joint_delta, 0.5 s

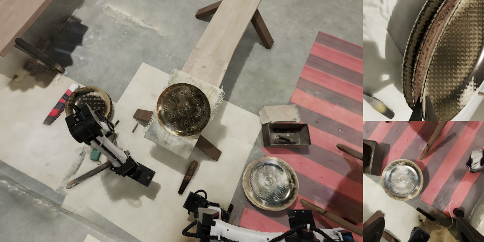R joints -70 76 98 -83 -7 -12, 115 -456 472, 28 -40 -87, -83 -56 0, 94. L joints 66 121 28 39 -1 -92, 140 518 65, 23 55 -81, 30 75 59, 4. Camera 67 -32 1218, 24 13 -96, 47 -88 0

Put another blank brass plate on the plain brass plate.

L500492492447493496515
